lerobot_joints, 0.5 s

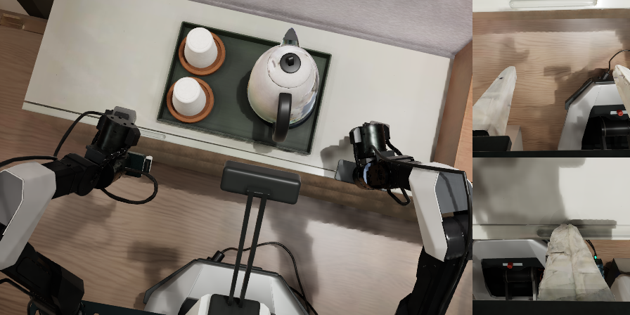R joints 22 101 -61 13 -14 21, 336 -229 293, 10 0 -99, -6 -100 -1, 0. L joints -22 72 -38 5 15 -11, 286 269 395, 33 -2 -94, -6 -100 0, 88. Camera 129 13 1596, 16 3 -99, 17 -99 0
{"right_j1.pos": 21.6, "right_j2.pos": 100.9, "right_j3.pos": -60.6, "right_j4.pos": 12.6, "right_j5.pos": -14.4, "right_j6.pos": 20.6, "right_grip.pos": 0, "left_j1.pos": -21.9, "left_j2.pos": 71.7, "left_j3.pos": -37.8, "left_j4.pos": 4.9, "left_j5.pos": 15.4, "left_j6.pos": -10.7, "left_grip.pos": 87}

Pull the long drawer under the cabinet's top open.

{"right_j1.pos": 24.8, "right_j2.pos": 99.1, "right_j3.pos": -47.1, "right_j4.pos": 5.8, "right_j5.pos": -14.8, "right_j6.pos": 25.1, "right_grip.pos": 0, "left_j1.pos": -21.9, "left_j2.pos": 71.7, "left_j3.pos": -37.8, "left_j4.pos": 4.9, "left_j5.pos": 15.4, "left_j6.pos": -10.7, "left_grip.pos": 88}
